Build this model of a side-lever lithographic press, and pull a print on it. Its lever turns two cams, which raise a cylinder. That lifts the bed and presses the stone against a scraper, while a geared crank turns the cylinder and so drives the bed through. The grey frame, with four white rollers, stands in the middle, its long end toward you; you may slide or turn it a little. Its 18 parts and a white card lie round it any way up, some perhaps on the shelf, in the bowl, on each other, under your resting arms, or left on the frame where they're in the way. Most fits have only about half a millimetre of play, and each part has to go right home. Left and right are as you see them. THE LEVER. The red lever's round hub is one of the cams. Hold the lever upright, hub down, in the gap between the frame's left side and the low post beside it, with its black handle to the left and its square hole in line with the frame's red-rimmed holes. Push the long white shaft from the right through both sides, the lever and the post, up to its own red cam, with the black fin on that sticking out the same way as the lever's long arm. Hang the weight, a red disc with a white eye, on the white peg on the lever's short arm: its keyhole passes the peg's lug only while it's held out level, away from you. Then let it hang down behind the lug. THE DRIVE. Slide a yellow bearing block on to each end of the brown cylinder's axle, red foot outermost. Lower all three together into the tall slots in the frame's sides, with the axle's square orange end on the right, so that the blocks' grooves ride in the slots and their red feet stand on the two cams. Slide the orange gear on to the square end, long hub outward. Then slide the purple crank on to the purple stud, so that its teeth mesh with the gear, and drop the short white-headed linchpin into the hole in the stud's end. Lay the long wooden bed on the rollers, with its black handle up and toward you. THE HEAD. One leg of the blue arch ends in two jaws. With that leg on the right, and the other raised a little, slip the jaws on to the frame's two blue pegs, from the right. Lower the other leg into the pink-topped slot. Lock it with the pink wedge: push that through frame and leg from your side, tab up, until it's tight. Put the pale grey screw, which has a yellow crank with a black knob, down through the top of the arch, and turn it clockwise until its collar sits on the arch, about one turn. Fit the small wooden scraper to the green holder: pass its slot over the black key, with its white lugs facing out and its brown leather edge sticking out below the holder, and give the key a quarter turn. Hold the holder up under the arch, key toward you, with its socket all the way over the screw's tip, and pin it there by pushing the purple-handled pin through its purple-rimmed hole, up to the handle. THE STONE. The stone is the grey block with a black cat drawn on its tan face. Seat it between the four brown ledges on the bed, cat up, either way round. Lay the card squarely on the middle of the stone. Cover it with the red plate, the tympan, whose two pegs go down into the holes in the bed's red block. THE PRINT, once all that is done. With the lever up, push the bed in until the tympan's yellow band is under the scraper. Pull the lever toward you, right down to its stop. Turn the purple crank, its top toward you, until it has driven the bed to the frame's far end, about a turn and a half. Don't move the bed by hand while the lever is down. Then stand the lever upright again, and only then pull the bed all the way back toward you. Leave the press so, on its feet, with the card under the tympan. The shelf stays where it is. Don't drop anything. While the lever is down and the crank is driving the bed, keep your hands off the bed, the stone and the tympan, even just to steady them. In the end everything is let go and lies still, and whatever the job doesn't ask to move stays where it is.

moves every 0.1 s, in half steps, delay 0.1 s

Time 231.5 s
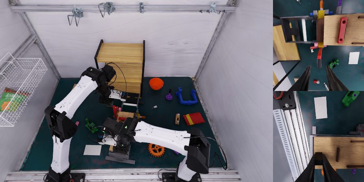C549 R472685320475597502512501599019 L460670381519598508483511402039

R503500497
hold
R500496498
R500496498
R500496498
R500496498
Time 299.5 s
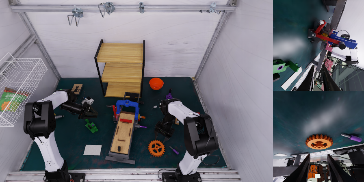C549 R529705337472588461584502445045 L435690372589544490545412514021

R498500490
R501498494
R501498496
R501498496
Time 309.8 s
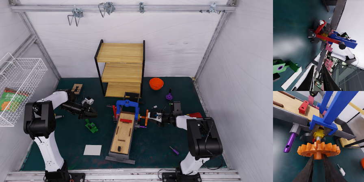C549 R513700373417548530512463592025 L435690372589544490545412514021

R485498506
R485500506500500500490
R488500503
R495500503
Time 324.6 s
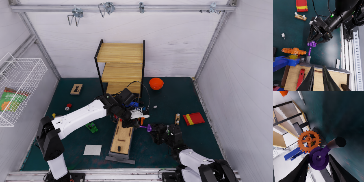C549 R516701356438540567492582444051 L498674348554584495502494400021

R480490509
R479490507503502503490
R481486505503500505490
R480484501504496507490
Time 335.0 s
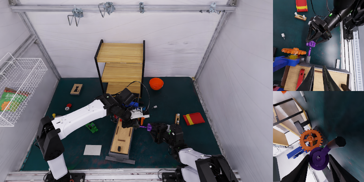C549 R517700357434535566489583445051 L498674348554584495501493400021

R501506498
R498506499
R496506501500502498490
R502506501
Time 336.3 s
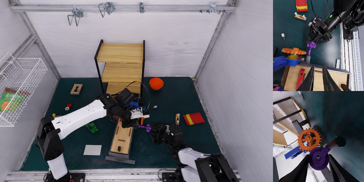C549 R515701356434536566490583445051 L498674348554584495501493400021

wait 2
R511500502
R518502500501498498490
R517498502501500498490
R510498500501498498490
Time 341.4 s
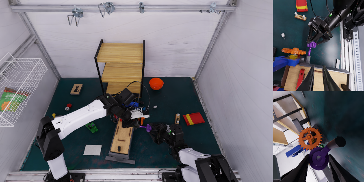C549 R515700356432534565490583445051 L498674348554584495501493400021

R501506506499506496490
R503506505
R503504503
R503502503
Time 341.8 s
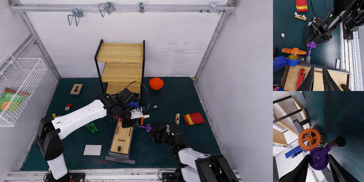C549 R515700356433535565491583445051 L498674348554584495501493400021

R505502503
R505502503
R505502503
R505502503
R505502503
R505500503
R503500503
R503500503
hold
R502500501
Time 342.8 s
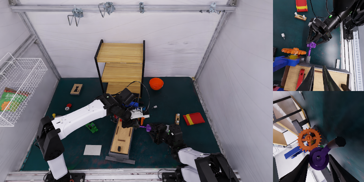C549 R515701356433536565491583445051 L498674348554584495501493400021

R502498501
R507500503501506496490
R511504504502512491490
R509498502504512491490
R504496499506510490490
R505502497503508493490
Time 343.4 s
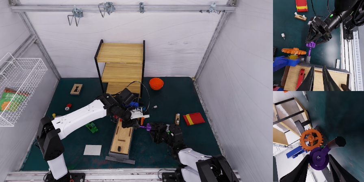C549 R516699357436534569490585449051 L498674348554584495501493400021

R505506495499506494490
R505512495497504497490
R503512493
R503514493
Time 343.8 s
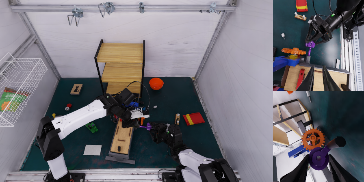C549 R516698358437534570490586450051 L498674348554584495501493400021

R503514493
R504514493
R504514493
R503512493
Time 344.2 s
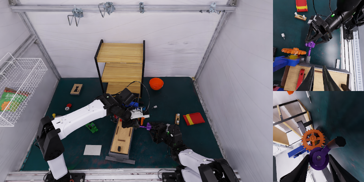C549 R516699357438535570491586449051 L498674348554584495501493400021

R503508495
R501504498
hold
hold
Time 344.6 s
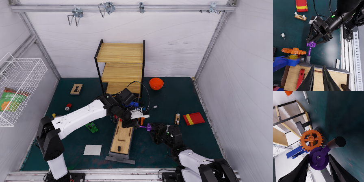C549 R516700357439536570491585448051 L498674348554584495501493400021

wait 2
R498502500498500499490
R496504499494500499490
R494502501
R493494504
R492488508
R490484511
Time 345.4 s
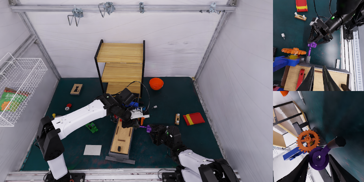C549 R516702355439539568492583445051 L498674348554584495501493400021

R489482513
R487482513
R489482513
R489482513
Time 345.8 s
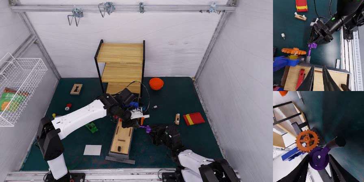C549 R515702355440540569492583445051 L498674348554584495501493400021

R491480514505498503490
R491480513505498503490
R491478513505498503490
R491478513505498503490
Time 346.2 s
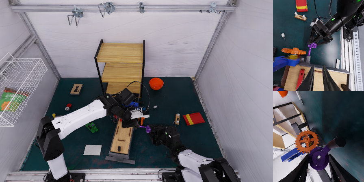C549 R515702356440541569492583444051 L498674348554584495501493400021

R491478513505498503490
R490480511505496505490
R489480507507496504490
R489480505507496504490
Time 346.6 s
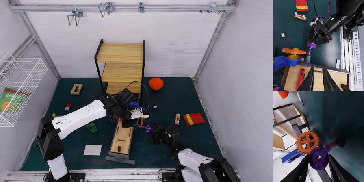C549 R516702356441542569492582444051 L498674348554584495501493400021

R490480502507494504490
R491480504507496504490
R490480502507496504490
R490480502507496504490
R491482504507496504490
R491482504507496504490
R491482504507496504490
R491482504507496504490
R490482502507496504490
R491482504507496504490
R491482504507496504490
R497488503505498503490
R500496502
R500494502505498503490
R498490500507496503490
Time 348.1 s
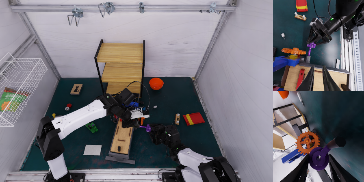C549 R516702357441541570491583445051 L498674348554584495501493400021

R498492499507496503490
R497492497507496503490
R497490497507494503490
R497490497507494503490
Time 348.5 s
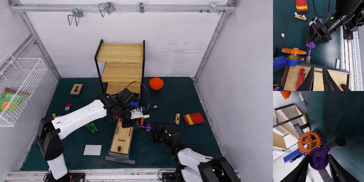C549 R516701357441540571491583446051 L498674348554584495501493400021

R497490497509494502490
R499492494509494502490
R499494494506494501490
R498496492504494501490
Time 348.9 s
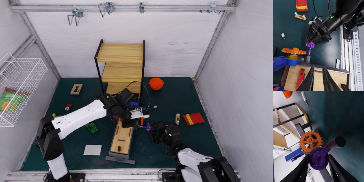C549 R516700358441537571490584447051 L498674348554584495501493400021

R498500490504494501490
R498500490
R498502490
R498504490
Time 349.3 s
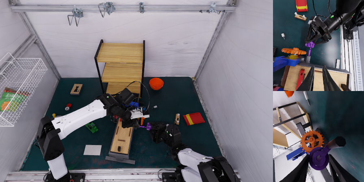C549 R516699358440536571491586449051 L498674348554584495501493400021

R498506490
R498508490
R498508492
R498510492
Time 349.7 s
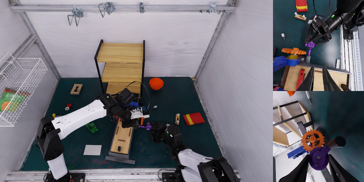C549 R516698358439534572490587451051 L498674348554584495501493400021

R499510494
R499510494
R499510494
R504510493494498499490
R511510493492498500490
R510514491488498501490
R511520493483502498490
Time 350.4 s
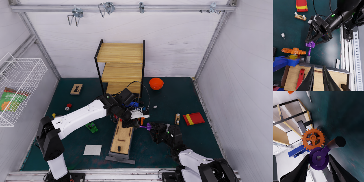C549 R516697357436533570490586450051 L498674348554584495501493400021

R512524497479504497490
R512526497476506495490
R513526501474506496490
R514528499472506496490
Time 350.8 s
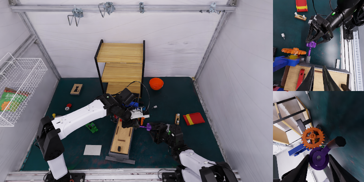C549 R516697356435534568490585448051 L498674348554584495501493400021

R514528499472506496490
R514530497470508497490
R514532499470508495490
R516532496470508495490
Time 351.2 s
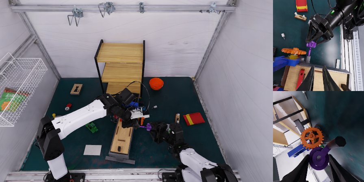C549 R516697356434537565490582443051 L498674348554584495501493400021

R516532496470508495490
R515534494468508495490
R515534494468508495490
R517536494468510495490
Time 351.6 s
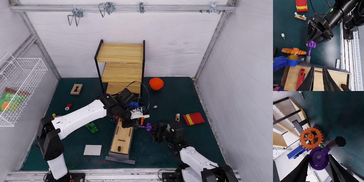C549 R516697356433541562490578438051 L498674348554584495501493400021

R517536494468510495490
R517534494466510496490
R517534494466510494490
R517534494466510494490
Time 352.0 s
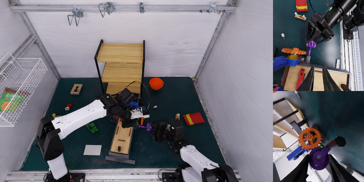C549 R516697356432544559490574434051 L498674348554584495501493400021

R518536496466510494490
R517536494466510496490
R517536494466510496490
R517536494466510494490
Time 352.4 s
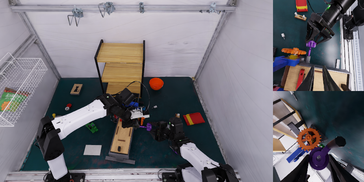C549 R516697356432547556489570429051 L498674348554584495501493400021

R517534494466510494490
R519534493466510494490
R519534491466510494490
R519534491466510494490
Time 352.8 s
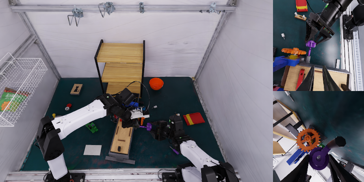C549 R516697356431550553489565425051 L498674348554584495501493400021

R519534491466510494490
R519534491466510494490
R519534491466510494490
R518534490466510494490
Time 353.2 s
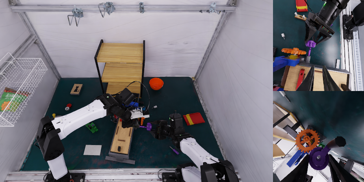C549 R516697356430552549489560421051 L498674348554584495501493400021

R518534490465510492490
R518534490465510492490
R518534490463510492490
R518534488464510494490
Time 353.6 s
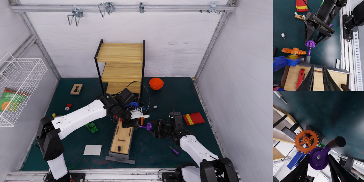C549 R516697356430555546489555417051 L498674348554584495501493400021

R518534488466510494490
R517534486465510492490
R517534486465510492490
R517534486463510492490
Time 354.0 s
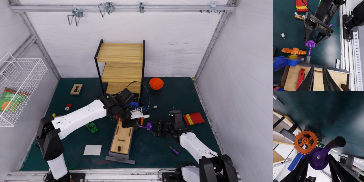C549 R516697357430557543488550414051 L498674348554584495501493400021

R518534488465510492490
R518532490465510492490
R512532491471510492490
R506530492475510491490
